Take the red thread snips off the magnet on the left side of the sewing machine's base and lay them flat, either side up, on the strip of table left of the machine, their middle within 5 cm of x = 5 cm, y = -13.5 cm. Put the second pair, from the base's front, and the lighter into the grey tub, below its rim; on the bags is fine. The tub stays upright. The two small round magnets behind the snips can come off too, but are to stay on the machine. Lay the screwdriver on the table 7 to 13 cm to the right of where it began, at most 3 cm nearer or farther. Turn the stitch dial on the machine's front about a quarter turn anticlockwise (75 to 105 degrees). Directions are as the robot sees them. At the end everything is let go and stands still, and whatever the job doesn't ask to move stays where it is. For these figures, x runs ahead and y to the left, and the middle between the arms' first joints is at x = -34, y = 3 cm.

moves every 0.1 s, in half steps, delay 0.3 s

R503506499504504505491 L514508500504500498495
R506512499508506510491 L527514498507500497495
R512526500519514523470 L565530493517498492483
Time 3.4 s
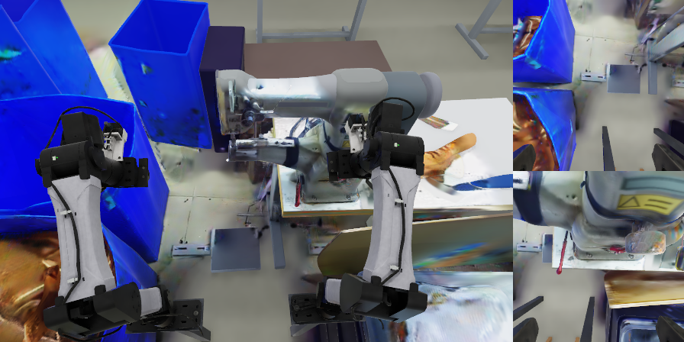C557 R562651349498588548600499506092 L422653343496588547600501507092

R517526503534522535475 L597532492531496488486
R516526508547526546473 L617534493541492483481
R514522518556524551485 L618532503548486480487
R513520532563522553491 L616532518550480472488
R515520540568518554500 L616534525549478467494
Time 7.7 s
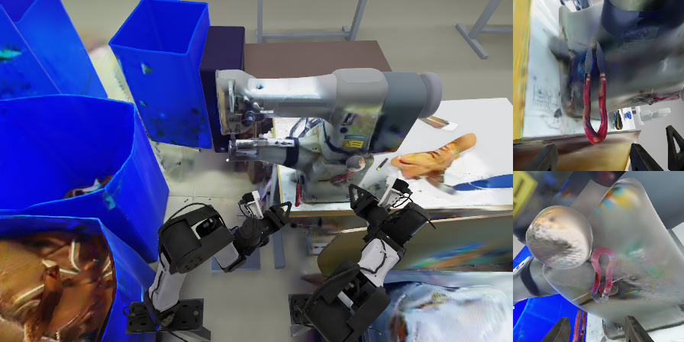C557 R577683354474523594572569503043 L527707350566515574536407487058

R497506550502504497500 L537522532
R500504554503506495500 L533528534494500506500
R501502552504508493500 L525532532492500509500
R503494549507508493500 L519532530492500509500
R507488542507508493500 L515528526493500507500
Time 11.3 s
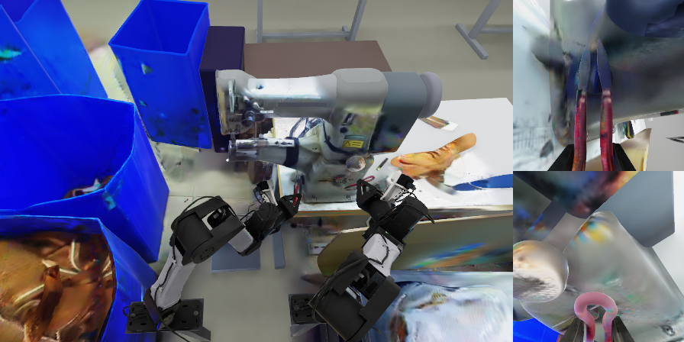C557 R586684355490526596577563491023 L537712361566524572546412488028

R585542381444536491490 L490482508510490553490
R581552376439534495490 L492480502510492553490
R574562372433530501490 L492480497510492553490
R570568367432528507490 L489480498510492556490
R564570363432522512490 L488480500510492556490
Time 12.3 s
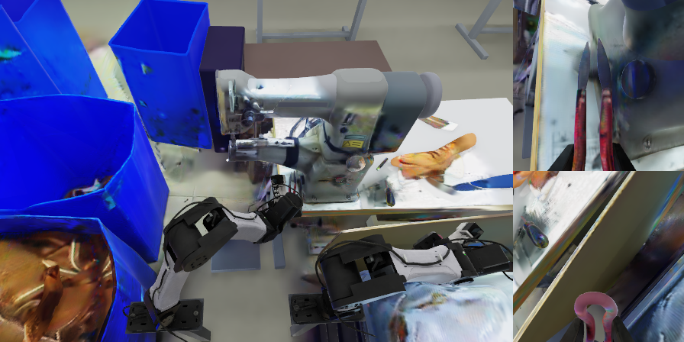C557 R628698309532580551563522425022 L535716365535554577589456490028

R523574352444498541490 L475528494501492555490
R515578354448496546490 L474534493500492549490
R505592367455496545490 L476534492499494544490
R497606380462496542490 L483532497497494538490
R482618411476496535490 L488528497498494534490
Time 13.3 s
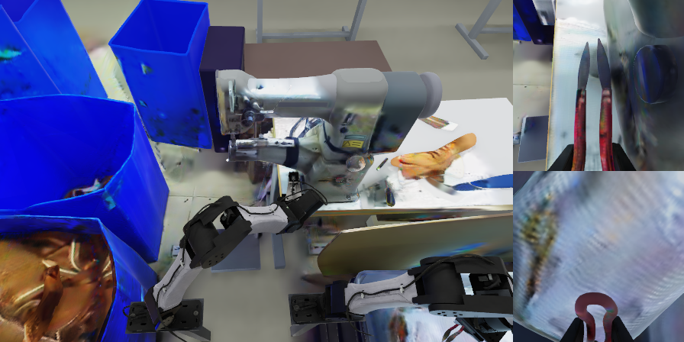C557 R649732266506600501560497420022 L535723368509564576600494494028

R463546496504502512490 L490498489504498512490
R460534496503502514490 L490498489504498512490
R457524497503504514490 L492498490504498509490
R456524499503504514490 L493498496503498507490
R453524499504504517490 L494498501
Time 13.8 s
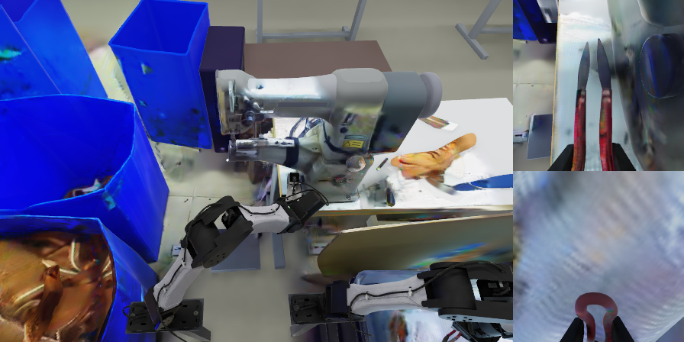C557 R651739264509600499561494421022 L534723367506565576600498494028

R453522499504504517490 L496498502
R459518498503504514490
R468514502503502511490
R476510504504502509490
R485504505503500507490
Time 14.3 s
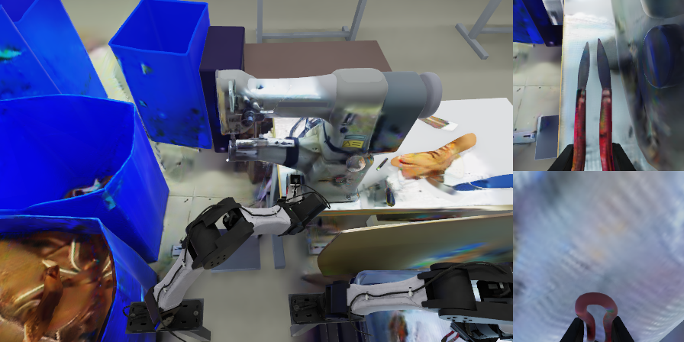C557 R649740264508600499560495420022 L533723366503564577600501494028

R487504506503500507490
R488504504503500507490
R490504505
R492502505
R495502504
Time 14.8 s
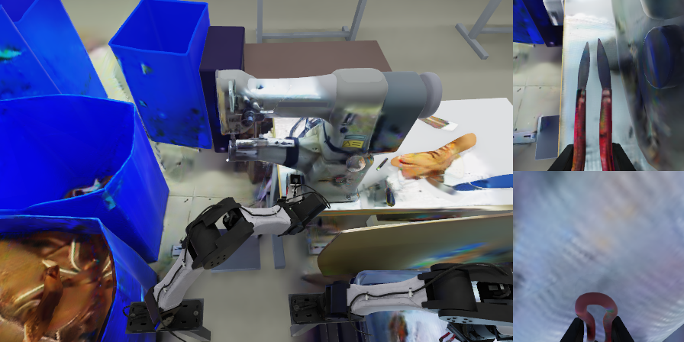C557 R647741263505600499560496420022 L533723366503564577600501494028

R498502503
hold
hold
hold
R501500503500500500517 L500502500500500500517
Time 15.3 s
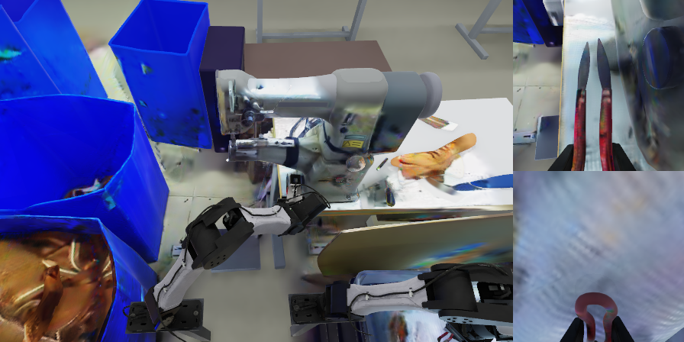C557 R646741263504600499560497420022 L533723366503564577600501494028

R501500503500500500517 L500502500500500500517
R502500501501500498515 L500500500500500500515
R509492501
R514488500500500493500
R513488498499500494500
R512472500499500494500 L498492492
R511456502499500494500 L499480483
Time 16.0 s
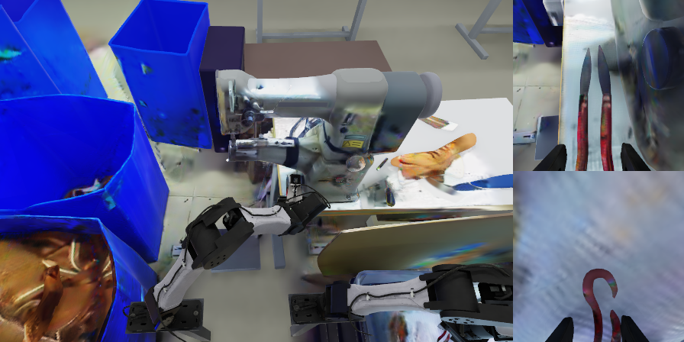C557 R645743264501600501560500420038 L533723366504563577600501494044

R506410509500500493500 L497464467
R506366513501500491500 L494446452
R502334534511504479510 L484426438
R494328555521508470510 L469410432503498495500
R473354582535512463519 L452412433505496496500
R453386603546512460514 L444426435503494499500
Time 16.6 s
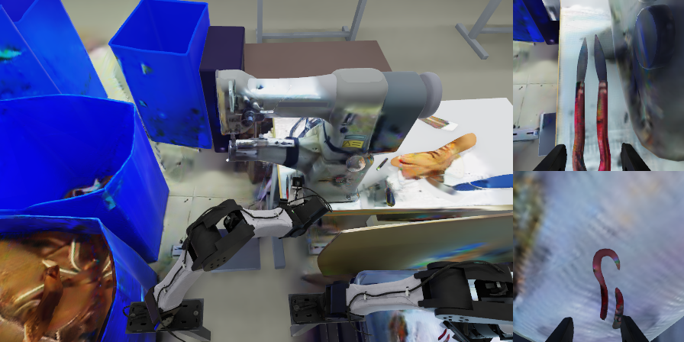C557 R644730265503600502560499420043 L535721361504565576600503492044

R445414616556510459518 L450448448502494501500
R462418618562510454512 L455464458501494503500
R477412620568508451512 L463476472501494503500
R484406622573504451507 L467482482
R480404624577496456505 L473482486
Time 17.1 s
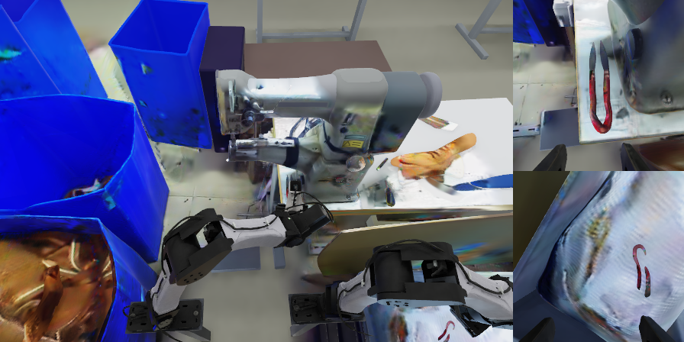C557 R632709280525594525554508416072 L531709351506564577600500492044

R473402624580490462500 L475482487
R462402627580482470500 L477480488
R453400629581476475500 L479480489
R441400630580470481500 L484480492
R429400630579466486500 L490486496
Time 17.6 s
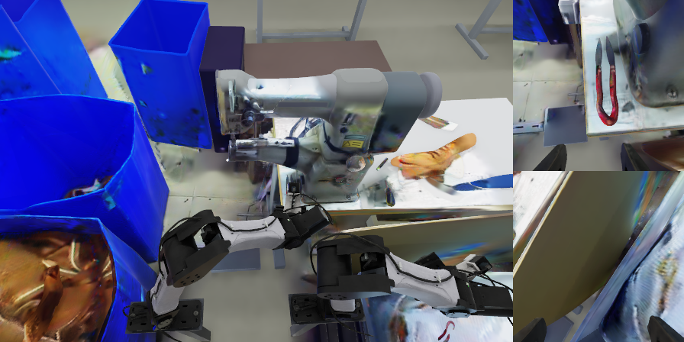C557 R622697301541568561556534424080 L529709350504564576600502494044

R423404624572462490500 L494496499
R420406618568462493500 L497504498
R424408608558464494500 L499504497
R422412603554466493500
R417410599547470492500
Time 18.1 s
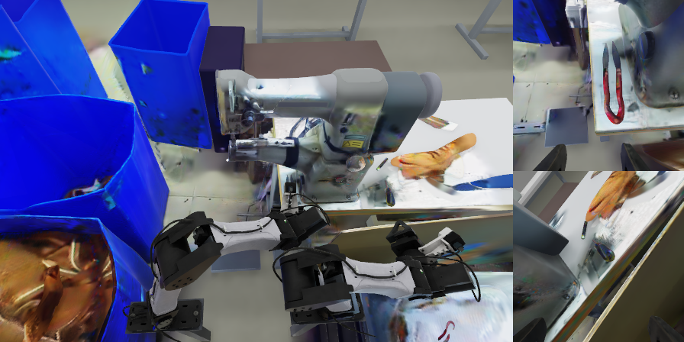C557 R606687325526535590566561457080 L527706349503563577600501495044

R412410601545472492500
R423414591539482491500
R442418579537492490500
R471428555532502489500
R491438537528508489500
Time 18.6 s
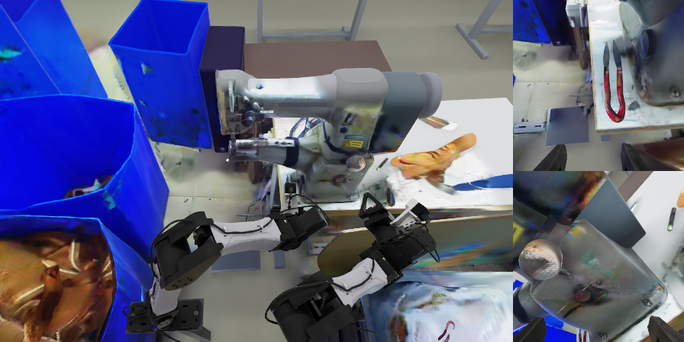C557 R583680346496515599567573492080 L527706349503563577600501495044

R509448520523512489500
R513452510520512487500
R513458506518512486500
R511464505517510487500
R510464504516508486500
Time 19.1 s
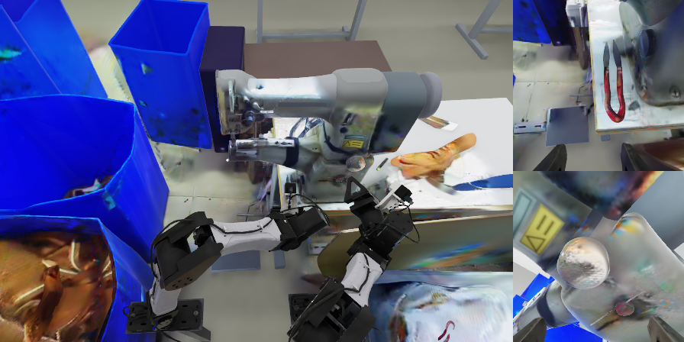C557 R577676353491507599566575500080 L527706349503563577600501495044

R508466503515508488500
R506468501515506488500
R504472500514504490500
R503476499510502492500
R500482500506502494500
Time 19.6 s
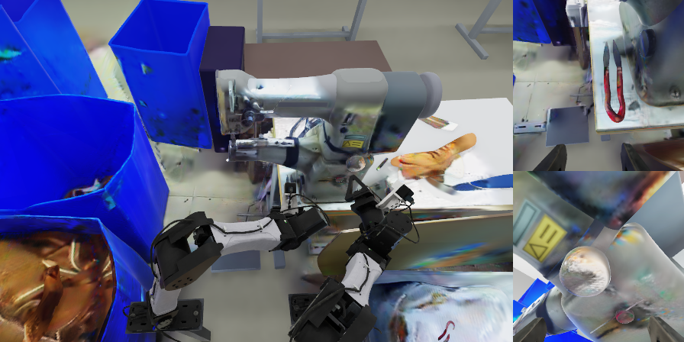C557 R578675354495505600568574500080 L527706349503563577600501495044

R500488500
R498492499
R500494500
hold
hold
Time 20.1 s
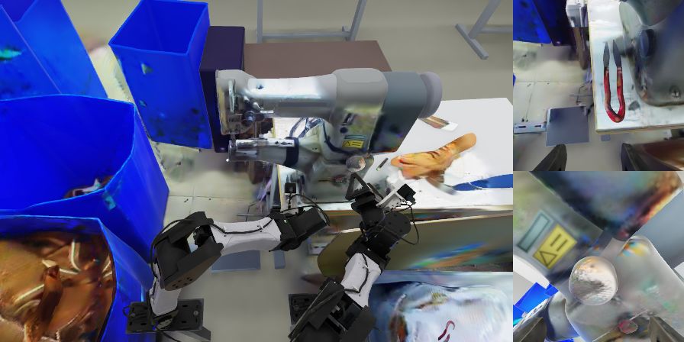C557 R578672354496501600570571502080 L527706349503563577600501495044

hold
R499498513
R498498527
R498496546
R504490559
R509480557505504496500
R513476551509506494500
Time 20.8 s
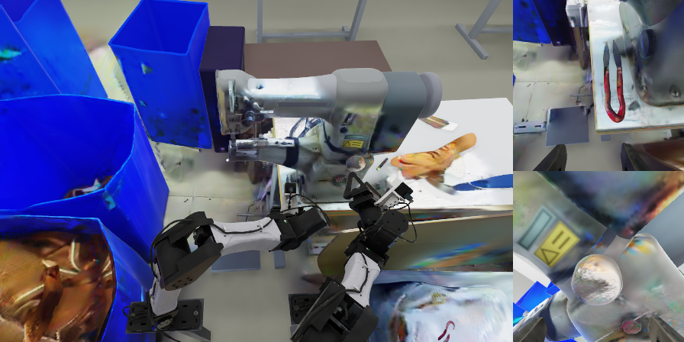C557 R576673357494502600569572502080 L527706349503563577600501495044

R514474539509506494500
R512478533508504495500
R511478523508504495500
R509482515505502496500
R508484510
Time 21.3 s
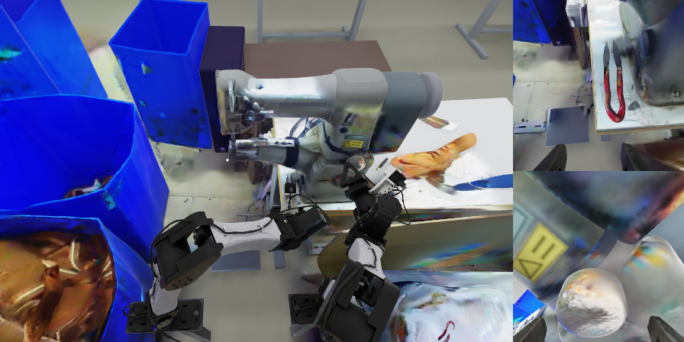C557 R576674365495503600569572502080 L527706349503563577600501495044

R506486509
R506486509
R506488509
R505492508
R502498504
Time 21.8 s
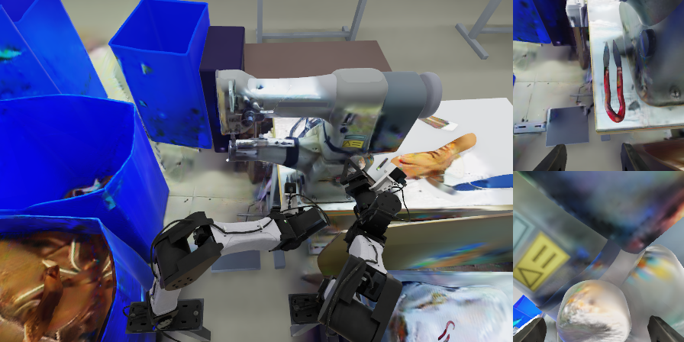C557 R577672367495502600570571502080 L527706349503563577600501495044

hold
hold
hold
R499500502501500498484
R497500501501500498484
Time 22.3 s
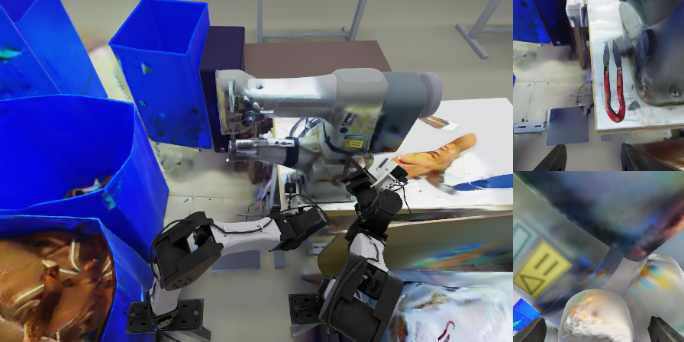C557 R577671367496501600570571502080 L527706349503563577600501495044

R497502501500500500474
R498502499500500500482
R498502499500500500490
R500502500500500500494
R500502500500500500494
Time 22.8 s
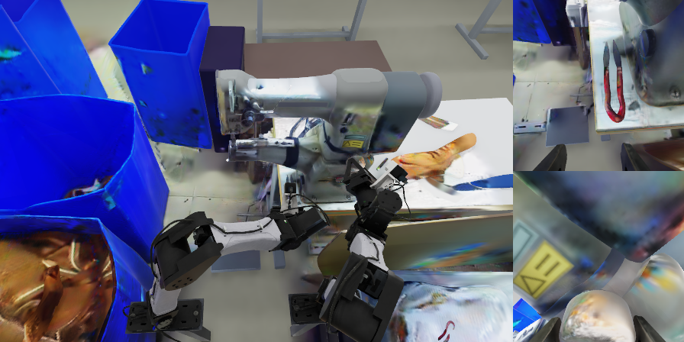C557 R577671368496501600570571503052 L527706349503563577600501495044

R498502499500500500494
R498502499502500478460
R498502499501500456490
R500502500503500415490
R500502500506502384490
R500502500507502356490
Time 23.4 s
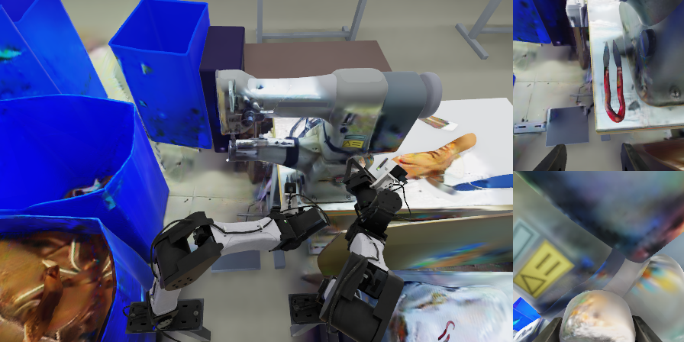C557 R577671368496501600575566503052 L527706349503563577600501495044

R501502498506502342490
R501504498508502335490
R503504499508502335490
R503504499508502354490
R504504498506502372490
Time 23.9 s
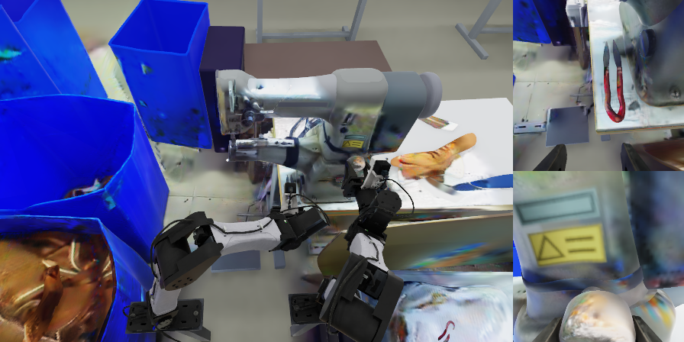C557 R577671368495500600600495505052 L527706349503563577600501495044

R506502499504502413490
R506502499502502447490
R506502499501502472490
R506502499502502485490
R506502499501502491490
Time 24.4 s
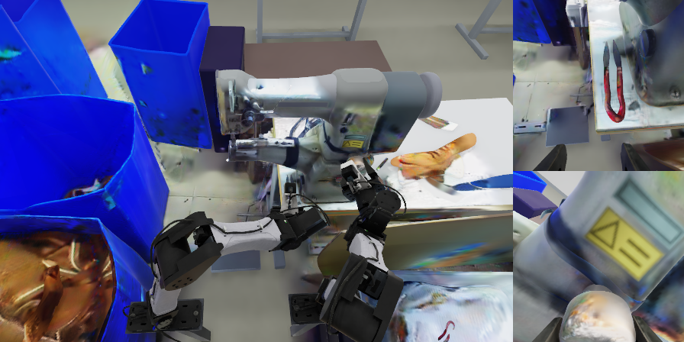C557 R576671368494501600574433505052 L527706349503563577600501495044

R506502499
R506502499
R506502499
R507502500
R507502500
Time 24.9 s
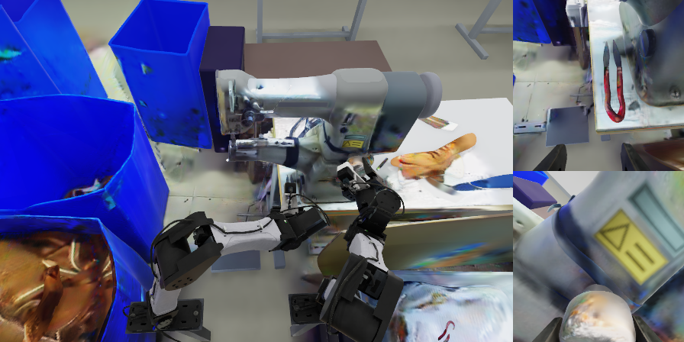C557 R576671368494501600570428505052 L527706349503563577600501495044

R506502499
R506502499
R506502499
R506502499500502500519
R507502500500502500519
R506502499500502500517
R506504499
R504504498
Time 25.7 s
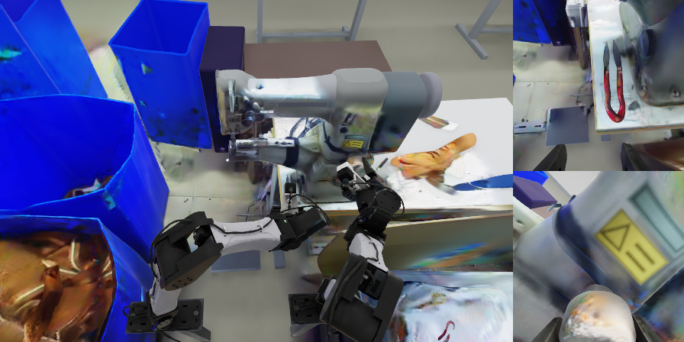C557 R576671368494500600569428504069 L527706349503563577600501495044

R504504498
R503504480
R503504462
R515512427493504507500
R520528399484504514500
R544544410470510526494
R548574438452508543494
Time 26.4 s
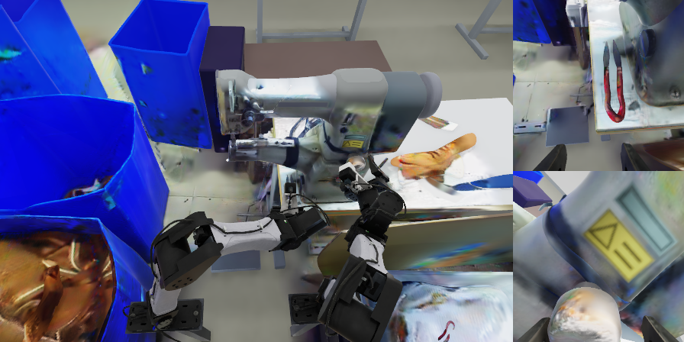C557 R578669364496499600568427502070 L527706349503563577600501495044

R557606465437508560491
R565602472436512566494
R566604473434516569492
R560608471434518572495
R556608474435522568494
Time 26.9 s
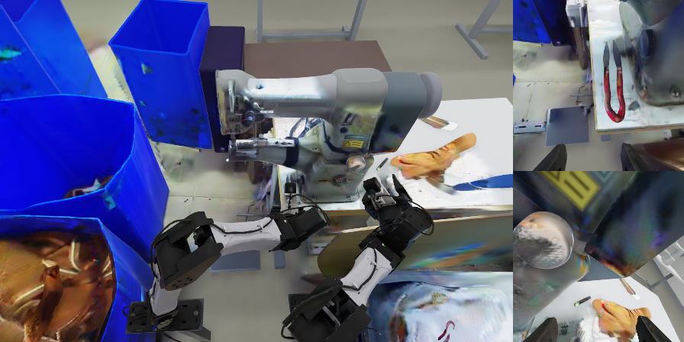C557 R597672352513518597578437501059 L527706349503563577600501495044

R554612477435526568500
R547620489433528567500
R540622499433530567500
R525618509439530561500
R509610515445528558500
